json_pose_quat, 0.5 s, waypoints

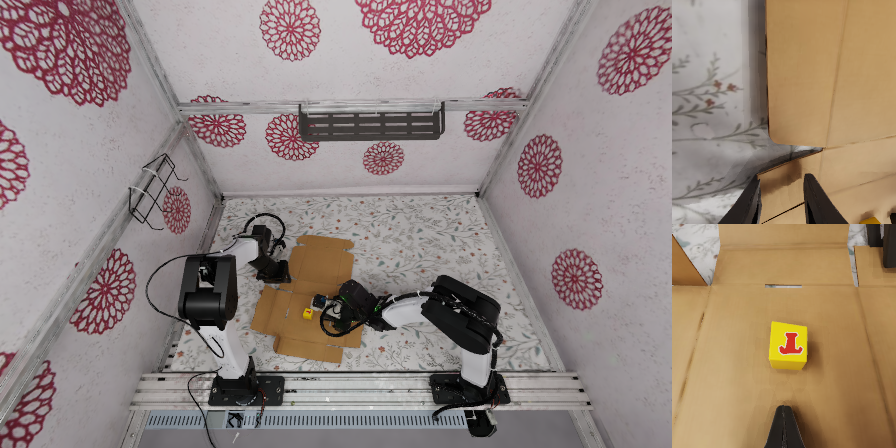R 202 96 16, 12 75 -65, 99 -16 0, 0. L 333 237 19, 4 -34 -94, -15 -93 33, 31. Camera -126 41 891, 63 1 -78, -1 -100 -2
{"right": {"position": [0.202, 0.096, 0.016], "rotation": [0.271, -0.692, -0.589, -0.317], "gripper": 0.000}, "left": {"position": [0.333, 0.237, 0.019], "rotation": [0.168, 0.983, -0.069, 0.034], "gripper": 0.031}}

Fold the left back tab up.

{"left": {"position": [0.323, 0.211, 0.042], "rotation": [0.070, 0.994, -0.077, 0.037], "gripper": 0.032}}
